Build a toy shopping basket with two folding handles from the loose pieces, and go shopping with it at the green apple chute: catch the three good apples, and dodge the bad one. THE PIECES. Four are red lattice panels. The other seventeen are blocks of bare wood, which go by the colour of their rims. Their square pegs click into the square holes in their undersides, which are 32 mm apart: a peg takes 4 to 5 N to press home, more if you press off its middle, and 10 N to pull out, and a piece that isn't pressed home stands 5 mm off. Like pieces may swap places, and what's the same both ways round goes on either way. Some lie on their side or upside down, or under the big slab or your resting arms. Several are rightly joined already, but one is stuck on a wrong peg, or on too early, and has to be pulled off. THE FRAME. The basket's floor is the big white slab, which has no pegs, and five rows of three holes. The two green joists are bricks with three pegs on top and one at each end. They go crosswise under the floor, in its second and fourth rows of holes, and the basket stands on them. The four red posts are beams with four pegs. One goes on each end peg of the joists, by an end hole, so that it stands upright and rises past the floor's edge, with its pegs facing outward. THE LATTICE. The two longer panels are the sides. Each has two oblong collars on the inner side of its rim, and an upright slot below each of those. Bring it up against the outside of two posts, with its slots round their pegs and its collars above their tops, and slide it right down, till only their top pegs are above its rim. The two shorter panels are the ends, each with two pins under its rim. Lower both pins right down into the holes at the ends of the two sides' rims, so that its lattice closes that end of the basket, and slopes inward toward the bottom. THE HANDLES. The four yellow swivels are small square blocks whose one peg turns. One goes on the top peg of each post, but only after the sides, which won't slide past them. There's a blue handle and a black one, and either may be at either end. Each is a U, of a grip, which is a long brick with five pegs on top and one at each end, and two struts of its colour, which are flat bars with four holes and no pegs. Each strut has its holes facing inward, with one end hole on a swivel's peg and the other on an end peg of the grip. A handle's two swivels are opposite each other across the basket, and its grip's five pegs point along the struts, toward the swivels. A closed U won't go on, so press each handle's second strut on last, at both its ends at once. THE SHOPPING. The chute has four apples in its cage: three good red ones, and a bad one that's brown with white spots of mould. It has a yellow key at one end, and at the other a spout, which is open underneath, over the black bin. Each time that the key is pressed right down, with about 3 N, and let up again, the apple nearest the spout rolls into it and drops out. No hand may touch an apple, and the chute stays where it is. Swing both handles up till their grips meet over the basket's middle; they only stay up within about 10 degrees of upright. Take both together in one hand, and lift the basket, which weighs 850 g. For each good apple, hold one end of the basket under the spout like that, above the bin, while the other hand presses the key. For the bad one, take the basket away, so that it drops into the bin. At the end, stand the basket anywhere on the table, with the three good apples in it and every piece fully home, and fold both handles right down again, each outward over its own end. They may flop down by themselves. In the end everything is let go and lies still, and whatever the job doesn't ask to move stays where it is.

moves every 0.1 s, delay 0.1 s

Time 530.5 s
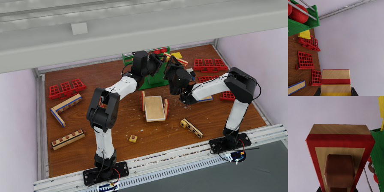C548 R538719512496488599468594510031 L529715509566515574532406491030

L500501499500500500470
L500501500500500500470
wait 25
R506501503500503500490 L504503493499503500490
R511502506499505500490 L508503489498505500490
R512502506499506500490 L509504487498506500490
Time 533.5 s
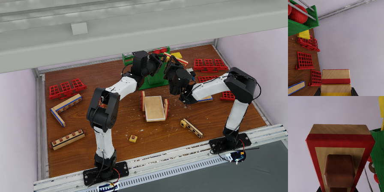C548 R538719512496488599467594510031 L529714509566514574531406490030

R514502507499507500490 L511505484496507501490
R516503508499508500490 L513505482496508501490
R518503509499509500490 L514505479495510501490
R520503511499510500490 L516505477495511501490
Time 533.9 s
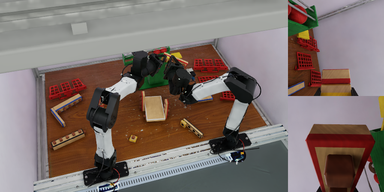C548 R538719512496488599467594510031 L529714509566514574531405490030

R521503511499510500490 L516506476495511501490
R521503511499510500490 L516506476492511501490
R520503511499510501490 L516507476490512502490
R520503511499510500490 L516506476493514501490
R521503511499510500490 L516505475496515500490
R521503511499510500490 L517505476498513500490
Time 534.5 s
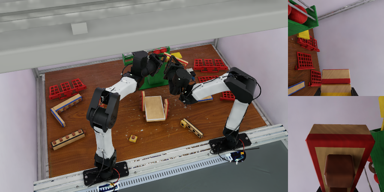C548 R538719512496488599467594510031 L529714509566514574531405490030

R520503511498510500490 L517505477500510500490
R520503511498510500490 L516505477496508501490
R521503511499510500490 L516506478492506502490
R521502510499510501490 L516505477492509502490
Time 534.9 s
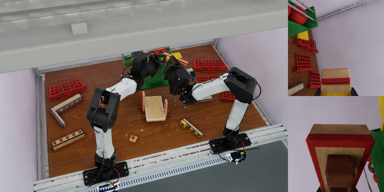C548 R538719512496488599468594510031 L529715509565512575530405488030

R520502510499510501490 L516505477493512502490
R520502510499510501490 L516505476493513502490
R520502510499510501490 L516505476493513502490
R520502510499510501490 L516505476493513502490
R520502510499510501490 L516505476493513502490
R520502510499510501490 L516505476493513502490
R520502510499510501490 L516505476493513502490
R520502510499510501490 L516505476493513502490
R520502510499510501490 L516505476493513502490
R523503512499511501490 L518505473493515502490
R526503513498513501490 L520506471492516502490
R527503513498513501490 L521506469492517502490
R527503513498513501490 L521507469490517503490
R527503513498513501490 L520508468487518503490
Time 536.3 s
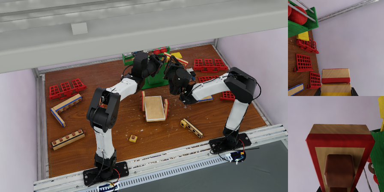C548 R538719512496488599468594510031 L529715509564512576530405489030

R527503513498513501490 L521506468490519502490
R527503513498513501490 L521505468495521501490
R527503513498513501490 L521504469497518500490
R527503513498513501490 L521504470499514500490
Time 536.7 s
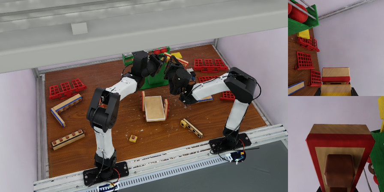C548 R540719513500489599468594510031 L530715508568514572530405490030

R513502504499507501490 L511501480497505501490
R507500501500504501490 L504500486494500502490
R504500501 L500498490495501502490
R504499501 L500497490496504501490
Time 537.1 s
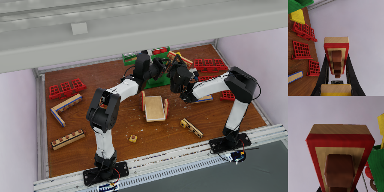C548 R545720515507490599469594512031 L534717504573515567530405489030

R504499501 L500497490496505501490
R503499501 L500497490496505501490
R503500501 L500496490496505501490
R503499501 L500497490496504501490
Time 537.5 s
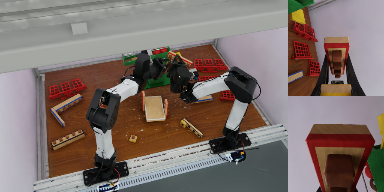C548 R545720515507490599469594512031 L534717504572515567530405489030

R504499501 L501497490496504501490
R503499501 L500497490496504501490
R503499501 L500497490496504501490
R504499501 L500497490496504501490
R504499501 L500497490496504501490
R503499501 L500497490496504501490
R504499501 L500497491497504501490
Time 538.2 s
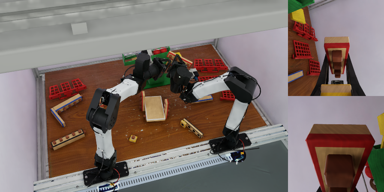C548 R544720515506490599469594512031 L534717503573516567530405490030

R504499502 L501498492497504501490
R506500503 L502498493498503500490
R506500503 L502499494
R506500503 L502499494
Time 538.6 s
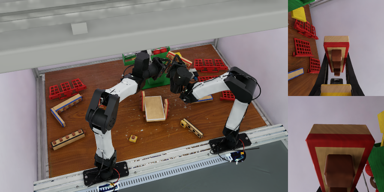C548 R544719515506490599468594512031 L534716503573517566530405491030

R506500503 L502499494
R506500503 L502500494
R506500503500503500490 L502500495
R506501503 L503501496
R510502505499505500490 L505502492498504500490
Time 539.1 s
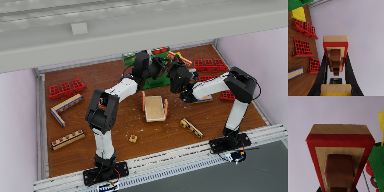C548 R544719515506489599468594512031 L533716502573517566530405491030

R513502506499506500490 L507502489498506500490
R514502507499507500490 L508503489498506500490
R513502506499507500490 L507504488495506501490
R513502506499506500490 L507505488492507502490
R511502506499505500490 L508504489496508500490
R509502506499504499490 L509502490501510499490
R509502506499504499490 L509501491504507498490
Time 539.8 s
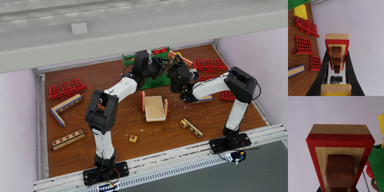C548 R545719515507490599468594512031 L533716502574520564531405493030

R510502505499505499490 L509501493506503498490
R511503505499505499490 L509503493502501499490
R510503505499505499490 L508505493497499501490
R510503506499505499490 L508504493497501501490
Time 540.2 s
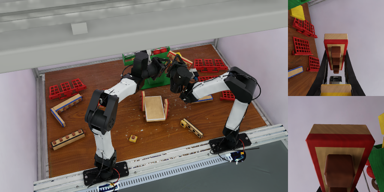C548 R545719515507490599467594512031 L533716502574517565530405491030

R509503505499504499490 L508504492498505500490
R509503505499504499490 L509504492498505500490
R509503505499504499490 L509504492498505500490
R509503505499504499490 L509504492498505500490
R509503505499504499490 L509504492498505500490
R509503505499504499490 L509504492498505500490
R509503506499504499490 L509504492498505500490
R509503505499504499490 L509504492498505500490
R509503505499504499490 L509504492498505500490
R514503507499506499490 L511504487497508500490
R517504509498508499490 L514505483496509500490
R518504509498509499490 L514505482496510500490
R518504509498509499490 L514507482493510501490
R518504509498509499490 L514508481491511502490
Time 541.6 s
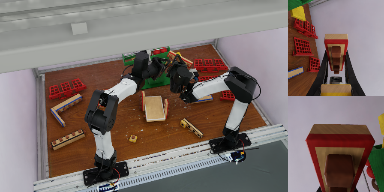C548 R545719515508490599467594512031 L533716502574517565530405491030

R518504509498509499490 L514506481494513500490
R518504509498509499490 L515504481499515498490
R518505509498509499490 L515504482502512498490
R519505509498509499490 L516504484504508498490
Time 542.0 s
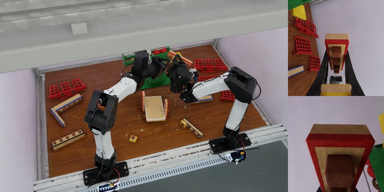C548 R545719515507489599467594513031 L533715502574519564531405492030

R519506509498509499490 L515507485500505500490
R518506509498508499490 L514509485495503501490
R518506509498508498490 L514508484494506501490
R517506509498508498490 L514507483495509501490
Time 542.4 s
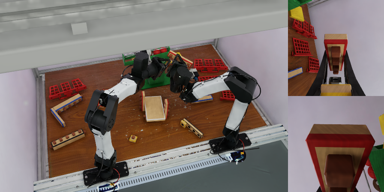C548 R545719515508490599467593513031 L533715502574516565530405490030

R517506509498508498490 L514507483495510501490
R517505509498508498490 L514507483495510500490
R517506509498508498490 L515507483495510500490
R517506509498508498490 L514507483496510500490
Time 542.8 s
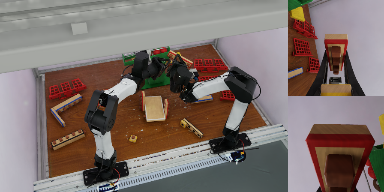C548 R545719515508490599466593513031 L533715502574517566530405491030

R517506509498508498490 L514508483496510500490
R517506509498508498490 L514507483496510500490
R517506509498508498490 L514508483496510500490
R517506509498508498490 L515508483496510500490
R523506511498511498490 L518508477495513500490
R527507512497513498490 L520509472494515500490
R528507513497513498490 L521509471494516500490
R528507513497513498490 L520511471491516501490
R528507512497513498490 L520512470488516502490
R528507512497513498490 L521510470491519500490
R528507513497513498490 L521508469496521499490
R528507513497513498490 L522507472499517498490
R528507513497514498490 L522506474502514497490
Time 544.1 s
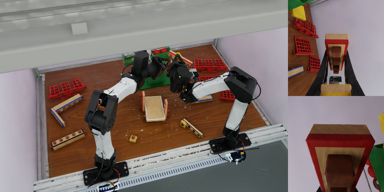C548 R545719515508489599466593513031 L533715502574518565531405492030

R529508513497514498490 L521509474497511499490
R528508513497513498490 L520511475492509501490
R528507513497513498490 L520511474492512501490
R528507513497513498490 L521510472492515501490
